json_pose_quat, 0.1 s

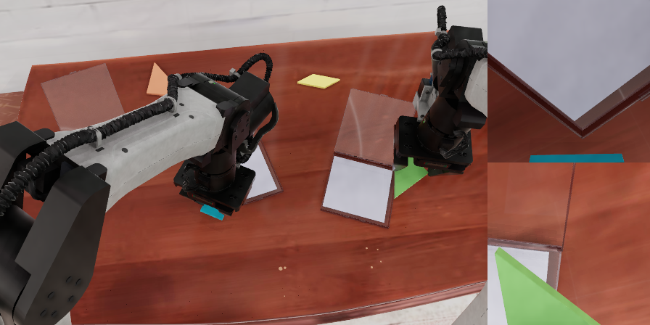R 331 -275 67, 0 0 -100, -16 -99 0, 52. L 277 40 45, -6 4 -100, -41 -91 -1, 36. Camera 4 -2 705, 46 0 -89, 0 -100 0
{"right": {"position": [0.331, -0.275, 0.067], "rotation": [0.001, -0.997, 0.081, -0.002], "gripper": 0.052}, "left": {"position": [0.277, 0.040, 0.045], "rotation": [0.012, -0.978, 0.208, 0.032], "gripper": 0.036}}

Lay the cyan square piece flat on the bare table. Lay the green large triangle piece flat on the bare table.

{"right": {"position": [0.339, -0.314, 0.079], "rotation": [0.001, -1.000, 0.001, -0.003], "gripper": 0.011}, "left": {"position": [0.251, 0.055, 0.057], "rotation": [0.001, -0.990, 0.141, 0.000], "gripper": 0.000}}
